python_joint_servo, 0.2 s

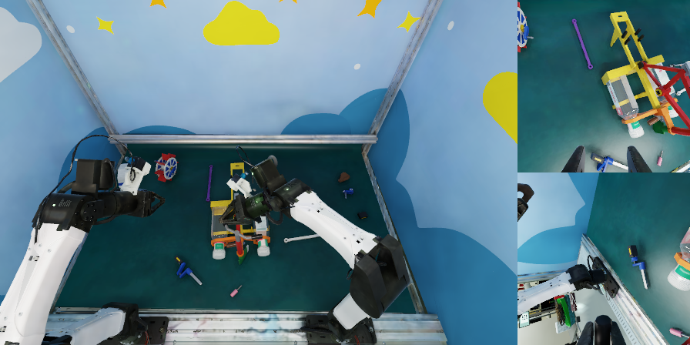R joints 38 91 79 -40 -51 34, 238 30 235, -15 85 -50, 26 -46 -85, 12. L joints -5 66 77 -63 20 0, 280 222 279, 55 -38 -74, -29 -92 26, 33. Camera -99 -61 871, 63 -1 -78, -1 -100 0
right.servo_j([0.661, 1.585, 1.372, -0.690, -0.881, 0.595])
right.gripper.move(0.012)
left.servo_j([-0.088, 1.149, 1.350, -1.103, 0.354, 0.002])
left.gripper.move(0.033)

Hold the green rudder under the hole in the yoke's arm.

right.servo_j([0.660, 1.715, 1.549, -1.013, -1.006, 0.269])
right.gripper.move(0.000)
left.gripper.move(0.034)
